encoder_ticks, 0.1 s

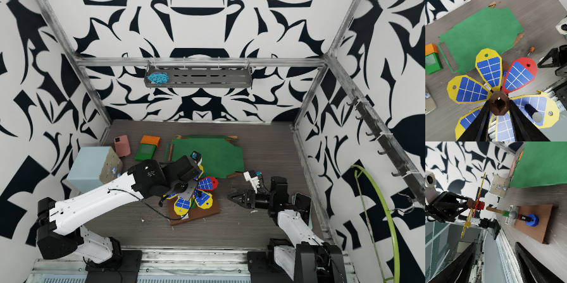R joints -1 62 18 3 -79 28, 197 -142 169, 16 98 -13, 33 -18 -93, 62. L joints -62 88 90 -68 -17 -27, 211 19 254, 44 -22 -87, -51 -86 -3, 34. Camera -114 -63 914, 62 0 -78, 1 -100 1
2034,2758,2251,2077,1148,2364,62,1338,3045,3076,1278,1860,1744,34

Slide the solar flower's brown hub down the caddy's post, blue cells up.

2034,2758,2251,2077,1148,2364,62,1342,3042,3049,1309,1864,1747,0
